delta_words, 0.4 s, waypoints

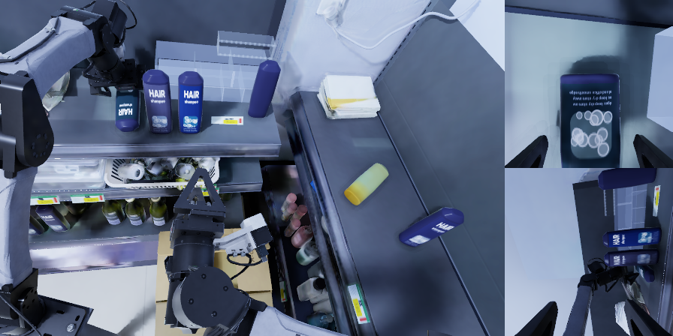R -5 403 227, -3 -6 100, -10 99 6, 66. L -228 576 596, 8 93 37, 97 -16 18, 86. Camera 698, 16 82 55, 98 -20 0

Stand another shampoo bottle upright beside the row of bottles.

R right 0 close 1 L right 1 down 11 away 6 ccw 1 open 1
